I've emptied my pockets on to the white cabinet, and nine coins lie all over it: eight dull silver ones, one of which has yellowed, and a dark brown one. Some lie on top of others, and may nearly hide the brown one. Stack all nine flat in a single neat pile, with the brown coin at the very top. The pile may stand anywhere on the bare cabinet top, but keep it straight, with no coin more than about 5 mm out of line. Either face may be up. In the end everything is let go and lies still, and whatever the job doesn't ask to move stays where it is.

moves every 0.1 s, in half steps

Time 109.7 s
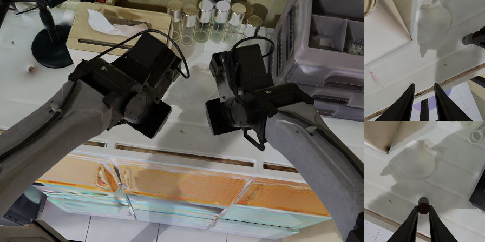C566 R529668330489592537595499531022 L494662325516595528583502445040

R496510502
R496504502501500502504
R498504501
R497506499498500501490
R496506497
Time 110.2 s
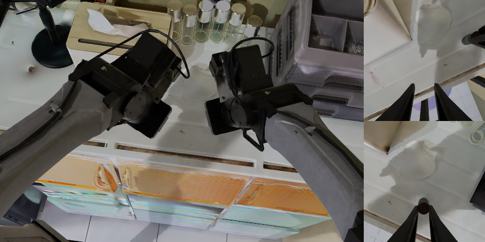C566 R529668331488592538595499531022 L494662325516595528583502445040

R496506497498498501504
R496506497
R496506497498498501490
R497506499
R497506499500500500504
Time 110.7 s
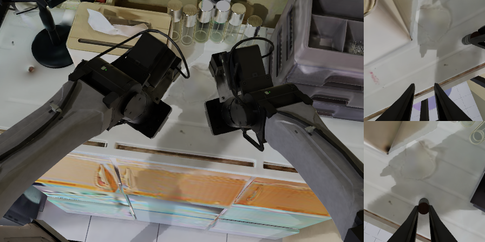C566 R528668331488592538595500531022 L494662325516595528583502445040

R499504498
R499504498500500500490
hold
R500502500500500500504
hold
